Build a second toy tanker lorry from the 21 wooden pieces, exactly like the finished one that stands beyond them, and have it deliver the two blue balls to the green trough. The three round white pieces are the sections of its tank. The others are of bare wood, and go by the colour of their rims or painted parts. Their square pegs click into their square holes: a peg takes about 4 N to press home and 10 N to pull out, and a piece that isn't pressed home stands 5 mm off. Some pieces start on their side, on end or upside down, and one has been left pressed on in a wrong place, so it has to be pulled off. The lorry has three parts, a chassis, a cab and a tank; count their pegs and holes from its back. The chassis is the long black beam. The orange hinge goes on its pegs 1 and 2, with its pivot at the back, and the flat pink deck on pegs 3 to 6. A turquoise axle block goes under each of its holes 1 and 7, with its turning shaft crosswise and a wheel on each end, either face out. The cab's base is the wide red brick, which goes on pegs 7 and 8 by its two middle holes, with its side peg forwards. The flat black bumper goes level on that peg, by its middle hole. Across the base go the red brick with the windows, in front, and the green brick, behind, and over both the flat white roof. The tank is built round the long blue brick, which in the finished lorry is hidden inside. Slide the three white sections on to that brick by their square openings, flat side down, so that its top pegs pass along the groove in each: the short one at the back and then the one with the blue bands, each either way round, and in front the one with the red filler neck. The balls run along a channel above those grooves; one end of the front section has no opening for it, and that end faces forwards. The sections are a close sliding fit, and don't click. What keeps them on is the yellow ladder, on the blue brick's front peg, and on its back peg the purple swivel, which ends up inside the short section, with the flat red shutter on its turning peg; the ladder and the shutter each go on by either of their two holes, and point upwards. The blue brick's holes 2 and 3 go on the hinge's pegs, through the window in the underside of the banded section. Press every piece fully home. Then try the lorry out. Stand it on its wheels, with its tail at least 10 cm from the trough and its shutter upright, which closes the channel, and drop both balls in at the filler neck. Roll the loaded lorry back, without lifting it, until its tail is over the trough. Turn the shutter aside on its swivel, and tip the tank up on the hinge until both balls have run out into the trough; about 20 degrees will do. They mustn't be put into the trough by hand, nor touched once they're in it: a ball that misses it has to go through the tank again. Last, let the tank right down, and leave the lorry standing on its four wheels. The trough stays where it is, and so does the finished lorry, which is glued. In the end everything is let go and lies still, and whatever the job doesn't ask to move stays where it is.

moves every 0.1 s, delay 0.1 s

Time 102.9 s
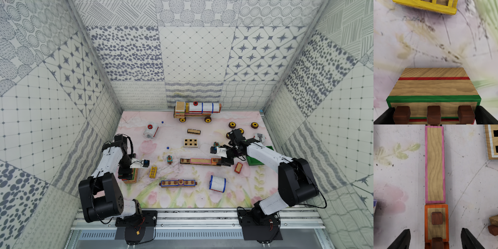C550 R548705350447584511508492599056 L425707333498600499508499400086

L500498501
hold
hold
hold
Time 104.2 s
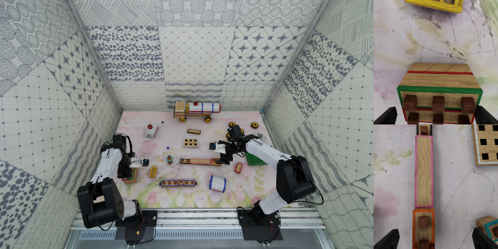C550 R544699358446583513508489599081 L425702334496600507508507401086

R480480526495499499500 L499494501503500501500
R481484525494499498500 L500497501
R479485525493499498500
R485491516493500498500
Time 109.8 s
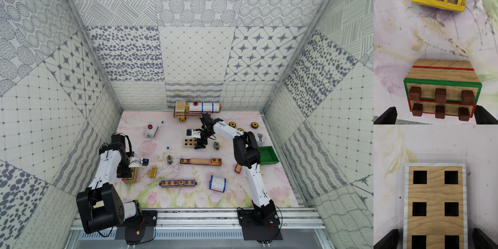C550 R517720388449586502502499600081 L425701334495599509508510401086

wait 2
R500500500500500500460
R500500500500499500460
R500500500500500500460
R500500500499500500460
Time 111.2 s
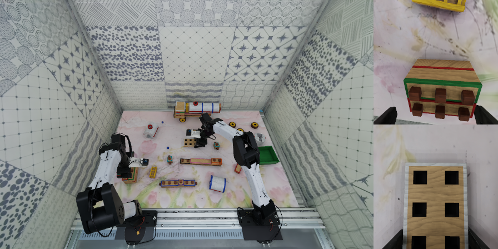C550 R516720388449586502502499600063 L425701334495599509508510401086

R501490500502500501490 L507494500502496498495
R501480500504500502490 L515488501504492496495
R501470498498503506490 L524479501508487493500
R501460496492507511490 L529473500510483489500
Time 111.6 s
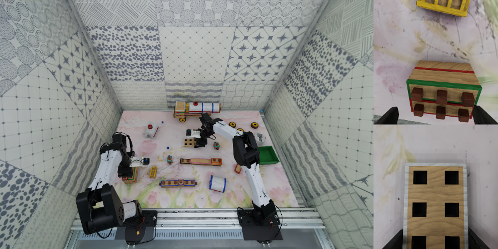C550 R516720388449586502502499600063 L427699335495599513513513402082

R498451490487509516490 L531471499510479486500
R496444489484512519490 L532472498509478483500
R493439488484513521490 L531474498508478482500
R491437485483513522490 L531475498507478481500
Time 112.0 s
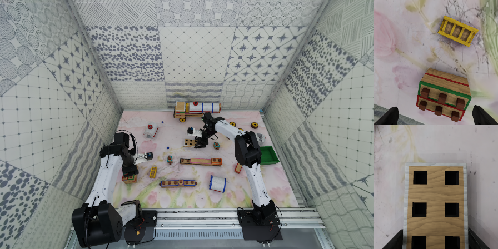C550 R517714385440580493510516598063 L436690335503597524533522408082

R490440481482512523490 L530475498507478479500
R491445478481512522490 L529475499506479478500
R491448478480512522490 L528475499506479477500
R491448479481512522490 L528474500505480477500
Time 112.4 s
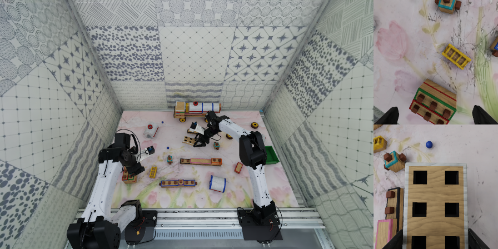C550 R515705379429569486516535592063 L443684335512594532552522417082

R490445481483512523490 L529474500504481476500
R490443482484512524490 L528474501504482475500
R489442482484512524490 L528474501503483475500
R488442483485512524490 L527473502503484474500
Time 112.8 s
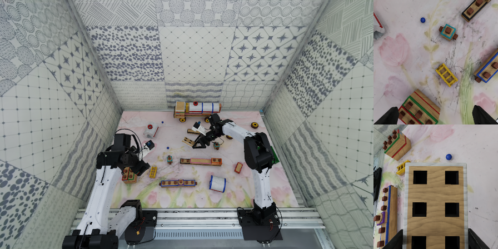C550 R514698371417554482521558579063 L450677334523589540570513430082

R489443483485512524490 L527472504502485474500
R488442482486511524490 L527471505502485473500
R488441483486511524490 L527471505501486472500
R487439483487510525490 L527470505501487472500
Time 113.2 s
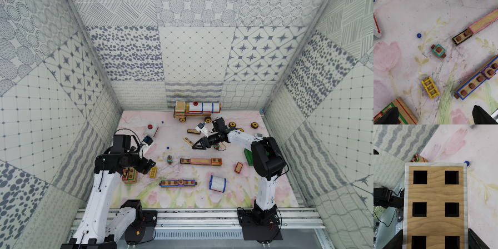C550 R513690365408537487522577561063 L458671334536582544581496442082

R487437481488510525490 L527469505500489472500
R488435481489510525490 L527469506499490472500
R489432480490510525490 L527469506498491471500
R490430480491511525490 L527469505498492471500
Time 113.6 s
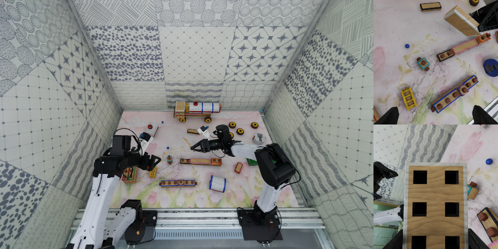C550 R510683357402519492515591539063 L465666334549574547585473454082

R492429479491513525490 L527468505497493471500
R494428478491514525490 L527469504496494472500
R496427476490515525490 L527471504494496472500
R498426476490516525490 L526472504493497472500
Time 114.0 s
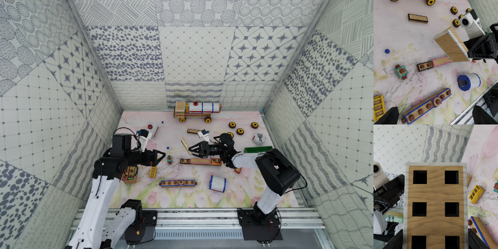C550 R507674349400504499503598520063 L472659335562562548578449464082

R500428475489517525490 L525474504492498473500
R501430476489517525490 L525476504491499474500
R504441485492515521490 L520482503493500480500
R507447490494514518490 L520484503492501480500
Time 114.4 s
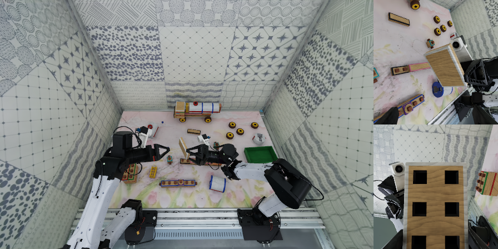C550 R503659337401488511489599504063 L480651335575549545563427474082

R509452492494513517490 L522485503490502479500
R510461495497511514490 L525485504488504478500
R510469497499508511490 L526485504486505477500
R511477502501507508490 L525486505487505479500
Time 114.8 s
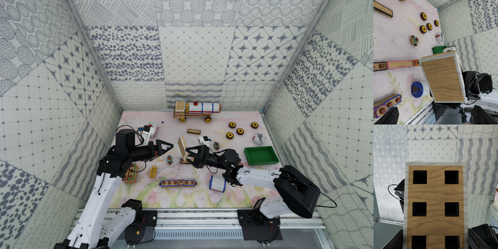C550 R502652335403482519482598499063 L485648336582541539550415483082

R511480501502505507490 L523488504489505481500
R511479500503504507490 L521490503491505484500
R511478499503504507490 L514491502495504488500
R509479498504503507490 L512493503498503491500
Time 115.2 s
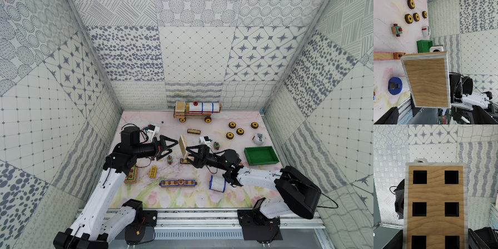C550 R503651336404481522480598498063 L492646337590531531534406497082

R506484498504502506490 L510495503500502493500
R503491499502501504490 L512498503500503495500
R501497500 L511499503501502496500
R500500500 L511499504501502496500
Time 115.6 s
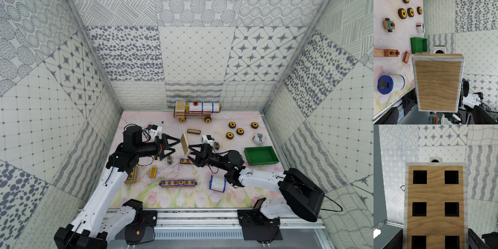C550 R505647335406476524475597501063 L495646338591529529530405499082

L508499504502501496500
R500502500 L505500504503501497500
R499503500 L503500504503500498500
R499503500 L502499503504500499500
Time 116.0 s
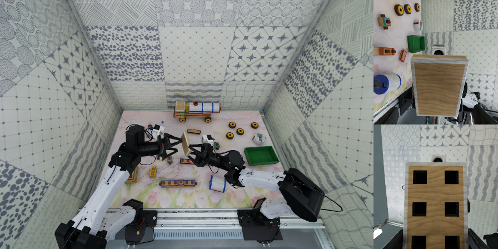C550 R505647335406475524474597502063 L497645338592527528528404501082

R499503499 L502500502504501499500
R499502500 L501500502504501499500
R499502500 L501500502503500499500
hold
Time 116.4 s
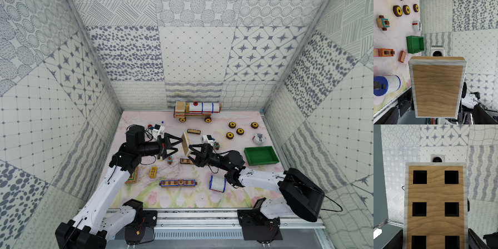C550 R505647335406475524474597501063 L497646339592526528527404499082

hold
hold
hold
hold
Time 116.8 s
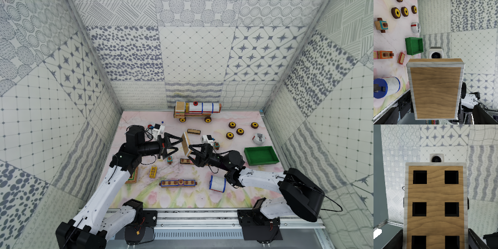C550 R505647335406475524474597501063 L497645339593524529526404497082

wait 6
L506502500499501501500
L513503501
L517505504
L516505509
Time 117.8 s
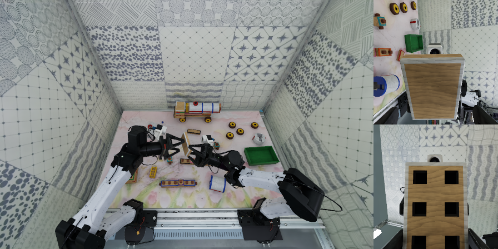C550 R505647335406475524475597501063 L501646337593525525527404497082

L513504512
L509502512501497500500
L507501511
L506501510
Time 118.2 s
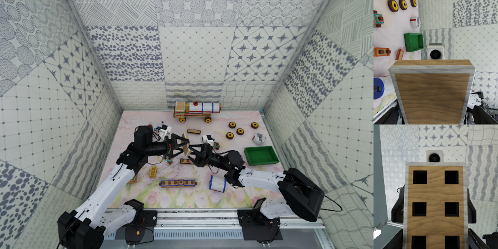C550 R505647335406475524475597501063 L504647339593526525527404497082

L508502509
L508502508
L508503508
L505502508
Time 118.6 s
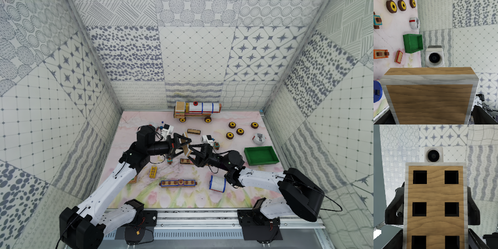C550 R505647335406475524475597501063 L507648340593526525527404497082

L502502507
L501501507
L500501506
L500501505
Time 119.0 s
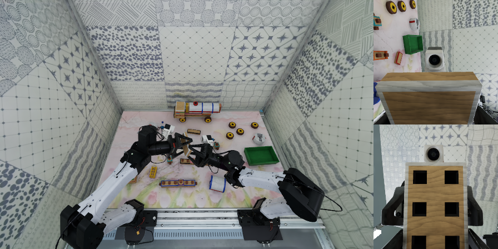C550 R505647335406475524475597501063 L508648340593526526527404497082

L500501505
L500501504
L500500503
hold
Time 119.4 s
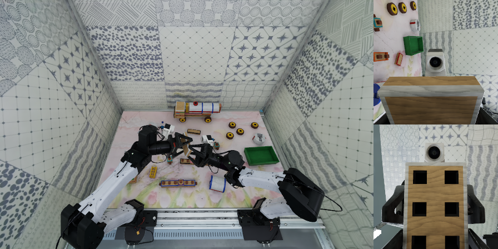C550 R505647335406475524475597501063 L508648341593526527527404497082

hold
hold
hold
L500499500500500500460
L500500500500500500460
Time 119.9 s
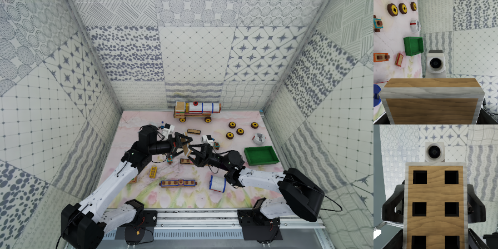C550 R505647335406475524475597501063 L508648341593526527528404497073

L500499500500500500460
L500499500500500499460
L500499500500500499460
L500499500500500499460
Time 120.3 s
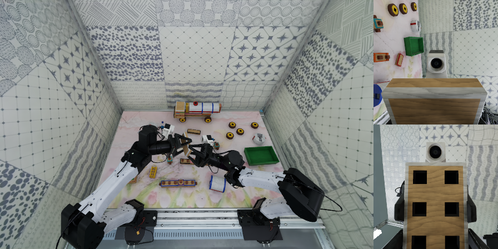C550 R505647335406475524475597501063 L508648341593526527528404498063

hold
hold
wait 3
R500500500501500500514
R500500499501500500512
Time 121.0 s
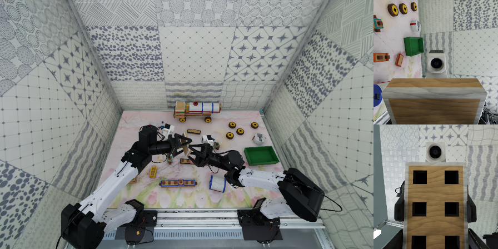C550 R505647336406475524475597501063 L508649342593526527527404498063

R500499499501500500511
hold
L500501498
L500502498
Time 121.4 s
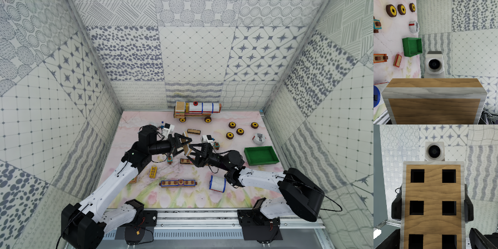C550 R505647336406475524475597501074 L508648342593525528526404498063

L500502498
L500502499
hold
hold
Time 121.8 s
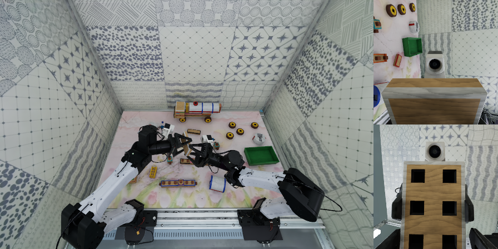C550 R505647336406475524475597502074 L508648342593525528526404498063

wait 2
R510503498 L491506499499500503490
R519505497 L481511499499500505490
R525507495 L470517497498500508490
R526508494 L463520495498501511490
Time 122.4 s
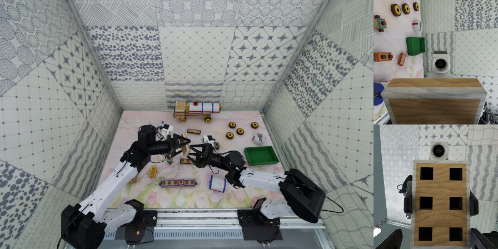C550 R507648335406476524476597502074 L505650342592528528529404499063

R524505494 L462523492497502512490
R516505495 L462522489497504514490
R510504497 L462517488497505514490
R506503498 L462516488497506515490
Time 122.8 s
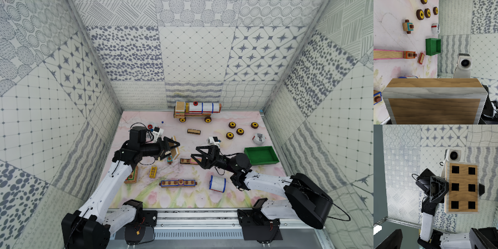C550 R513649334406475524475597504074 L491658342587540528541409503063

R505504498 L472515488497506512490
R505504499 L471518486495506512490
R505503500 L468518486495505513490
R503500500 L461518488495504515490
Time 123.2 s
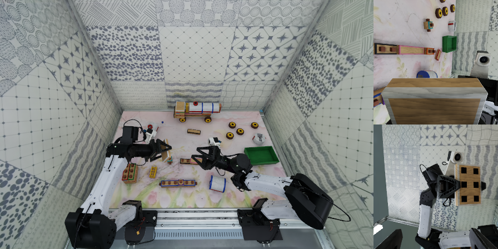C550 R513650333406475523475597502074 L481663340582552525553415504063

L473513489496504512490
L472515487495505514490
L468517488495504516490
L461518490494503518490
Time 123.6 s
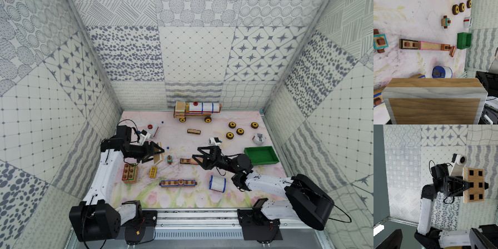C550 R514649333406475524474597502074 L469668338574564521564423505063

L458520489494503520490
L458521487493504520490
L461519487493503519490
L460520487492503520490
